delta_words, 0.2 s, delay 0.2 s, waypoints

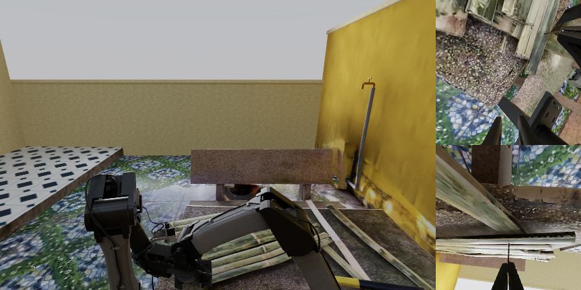R -60 595 568, 10 79 61, -99 11 3, 3. L -193 590 582, 49 84 -23, 55 -50 -67, 20. Camera 655, 0 29 96, 100 0 0

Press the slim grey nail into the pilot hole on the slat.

R right 14 down 34 near 14 tipnear 4 tipright 4 close 2 L up 1 away 1 tipaway 0
